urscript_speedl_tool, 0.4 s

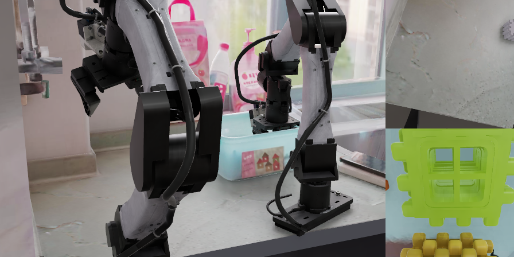R 204 515 1409, -3 100 3, 91 1 42, 54. L -130 253 954, -20 79 58, 80 -20 56, 92. Camera 558, 0 30 95, 100 0 0

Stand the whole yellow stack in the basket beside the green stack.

speedl(in_tool([0.000, 0.002, 0.025, -0.01, -0.05, -0.01]), a=5) # right
rq_move(132) # right
speedl(in_tool([0.000, 0.000, 0.000, 0.00, 0.00, 0.00]), a=5) # left
rq_move(0) # left
